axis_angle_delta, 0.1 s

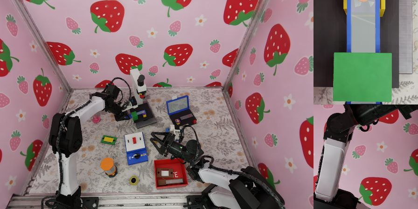R 227 -55 214, 48 88 8, -7 13 -99, 46. L 440 102 82, 18 -44 -88, -94 -35 -1, 26. Camera -141 -67 884, 64 -1 -77, -2 -100 -1

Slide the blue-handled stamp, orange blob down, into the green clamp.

right position: 0.0 0.0 0.0; rotation: -0.24 0.94 0.24 0.1; gripper: 4.6
left position: 0.6 -1.6 -0.3; rotation: -0.69 -0.36 -0.63 2.2; gripper: 1.5
